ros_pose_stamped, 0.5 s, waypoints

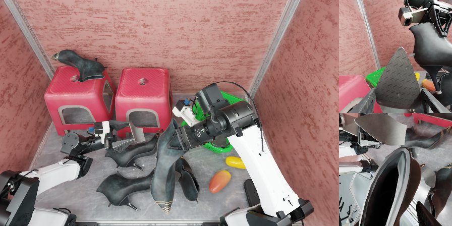R 199 -97 342, 7 66 -75, 50 -67 -55, 53. L 278 68 289, 23 -95 19, -95 -27 -17, 65. Camera -121 -69 891, 63 -1 -78, 0 -100 1
right_pose: {position: {x: 0.1989, y: -0.0967, z: 0.3423}, orientation: {x: -0.905, y: -0.230, z: -0.126, w: 0.334}}
right_gripper: {position: 0.0527}
left_pose: {position: {x: 0.2783, y: 0.0681, z: 0.2886}, orientation: {x: 0.463, y: -0.435, z: 0.646, w: 0.422}}
left_gripper: {position: 0.0650}

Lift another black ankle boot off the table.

right_pose: {position: {x: 0.2700, y: -0.1475, z: 0.3577}, orientation: {x: -0.880, y: 0.078, z: -0.113, w: 0.456}}
right_gripper: {position: 0.0116}
left_pose: {position: {x: 0.2778, y: 0.0692, z: 0.2738}, orientation: {x: 0.480, y: -0.434, z: 0.633, w: 0.425}}
left_gripper: {position: 0.0598}
